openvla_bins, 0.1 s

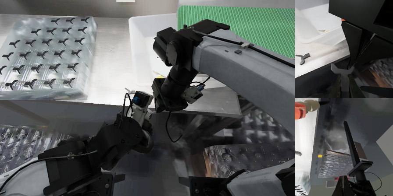R 36 36 451, -30 61 73, 31 79 -53, 3. L 0 54 445, 49 -38 79, 85 42 -33, 13. Camera 559, -2 -45 -89

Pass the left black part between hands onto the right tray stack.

128 128 128 128 128 128 0 128 128 128 128 128 128 117
